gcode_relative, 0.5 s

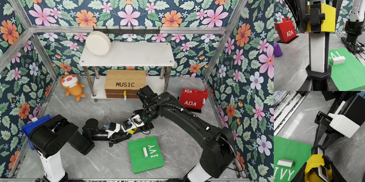R 217 -34 192, -13 56 -82, 86 48 19, 37. L 216 -1 115, 0 -100 -8, -100 0 -1, 21. Camera -130 -44 883, 64 -1 -76, 0 -100 1

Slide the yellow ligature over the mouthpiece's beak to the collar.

T1 G91 G1 X-0.7 Y2.3 Z0.1 A-0.8 B-0.4 C-0.7 S31.9
T2 G91 G1 X0.1 Y0.0 Z0.3 A0.0 B0.1 C-0.1 S10.1
